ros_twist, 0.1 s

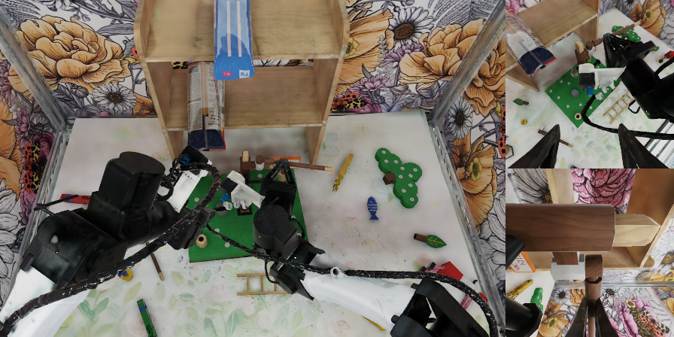R 408 -62 266, 98 -20 1, -1 0 100, 8. L 287 101 338, 54 -47 -70, -65 -76 0, 62. Camera -8 14 926, 53 -2 -85, -2 -100 1

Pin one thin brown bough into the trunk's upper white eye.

right_twist: {linear: {x: 0.000, y: 0.000, z: 0.000}, angular: {x: 0.00, y: 0.00, z: 0.00}}
right_gripper: {position: 0.000}
left_twist: {linear: {x: 0.000, y: 0.000, z: 0.000}, angular: {x: 0.00, y: 0.00, z: 0.00}}
left_gripper: {position: 0.063}
